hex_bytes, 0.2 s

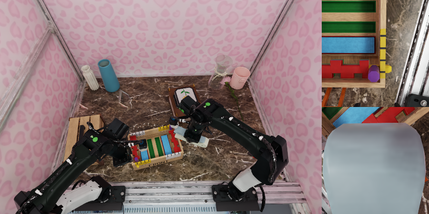R 121 771 347, -12 99 1, 41 4 91, 36. L -148 770 256, 33 94 7, 22 -1 -98, 32. Camera 940, -2 83 55, 100 2 0

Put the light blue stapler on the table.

6E383F8147D881394FFFF800800806800800800A73
